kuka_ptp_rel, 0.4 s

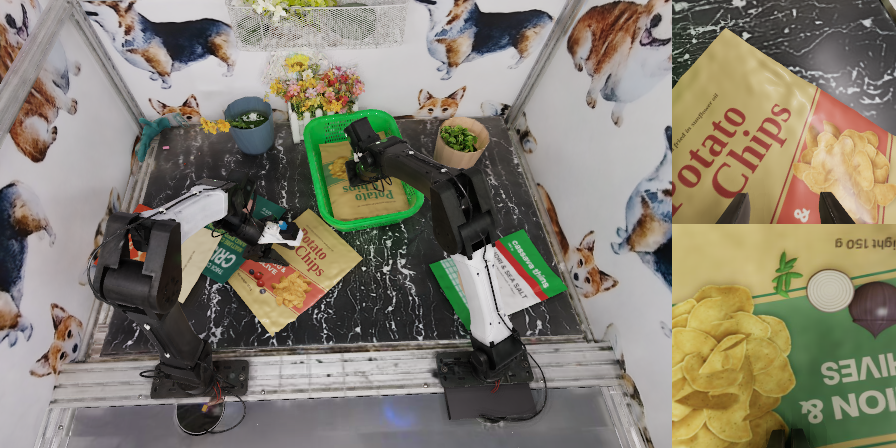R joints 25 134 108 -37 10 13, 509 -76 43, 47 6 -88, 20 -98 4, 6. L joints -14 102 63 -54 44 93, 256 122 79, -20 -66 -73, -96 29 1, 41. Camera -133 23 868, 51 -2 -86, -4 -100 0

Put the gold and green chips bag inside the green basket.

R: PTP_REL {A1 -0.07, A2 -0.16, A3 -0.03, A4 -0.10, A5 -0.08, A6 -0.02}
R: GRIP(30.5)
L: PTP_REL {A1 0.01, A2 0.04, A3 0.02, A4 -0.28, A5 -0.33, A6 0.10}
L: GRIP(40.1)
